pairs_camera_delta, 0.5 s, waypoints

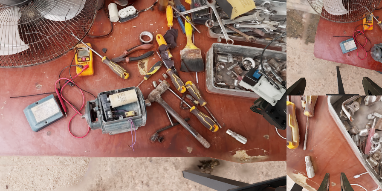R 313 29 521, -18 9 98, 65 -73 19, 19. L -324 45 232, -18 -15 97, 98 -15 16, 92. Camera 573, 10 -30 -95

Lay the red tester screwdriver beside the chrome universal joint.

R: position x=+3 y=-114 z=+38 rotation rx=+0.9 ry=-3.2 rz=+6.1 grip=-5 | L: position x=+0 y=+0 z=+0
